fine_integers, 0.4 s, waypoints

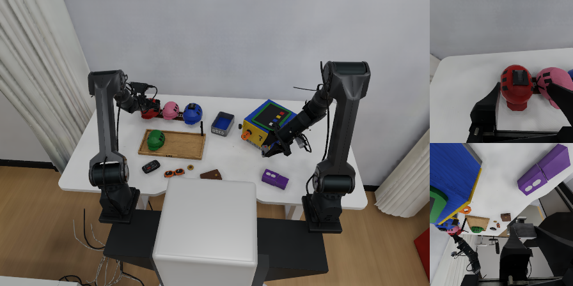R 245 -167 148, -13 62 -77, -97 -22 -2, 38. L 555 347 82, 75 -10 -65, -13 -99 1, 96. Camera -478 -11 983, 67 3 -74, 5 -100 0
24497,-16716,14753,-20464,16205,7120,3757,55452,34659,8240,27942,-1704,12845,9598

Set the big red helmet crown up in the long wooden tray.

24489,-16691,14745,-20462,16207,7118,0,57487,34965,3400,27907,-1795,12858,9577
